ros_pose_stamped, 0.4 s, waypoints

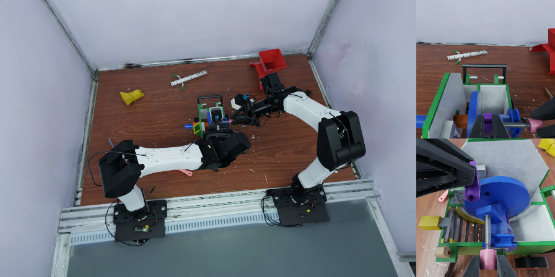R 276 -83 155, -2 86 -52, 100 0 -4, 14. L 251 -7 198, 96 1 -30, 2 -100 1, 6. Camera -199 45 936, 46 -2 -89, -9 -100 -2
right_pose: {position: {x: 0.2763, y: -0.0827, z: 0.1547}, orientation: {x: -0.623, y: -0.608, z: -0.337, w: 0.359}}
right_gripper: {position: 0.0144}
left_pose: {position: {x: 0.2505, y: -0.0069, z: 0.1982}, orientation: {x: -0.805, y: -0.011, z: -0.594, w: 0.000}}
left_gripper: {position: 0.0062}

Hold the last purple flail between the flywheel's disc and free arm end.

right_pose: {position: {x: 0.2755, y: -0.0829, z: 0.1544}, orientation: {x: -0.624, y: -0.607, z: -0.335, w: 0.360}}
right_gripper: {position: 0.0000}
left_pose: {position: {x: 0.2545, y: -0.0073, z: 0.1922}, orientation: {x: -0.812, y: -0.011, z: -0.583, w: 0.001}}
left_gripper: {position: 0.0000}
